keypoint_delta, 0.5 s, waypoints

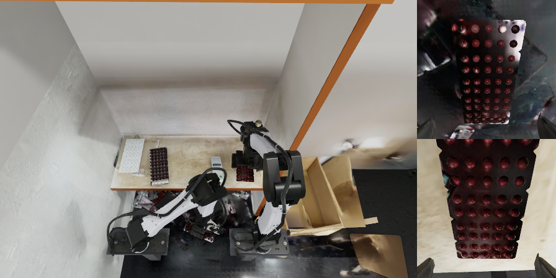R 171 896 456, 1 100 -2, 100 -1 -6, 92. L -30 1237 295, -4 100 0, -36 -2 -93, 92. Camera 1310, 0 82 57, 100 -1 0

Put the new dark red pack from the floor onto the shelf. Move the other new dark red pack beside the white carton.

R500500500 L503520504503501500505500499
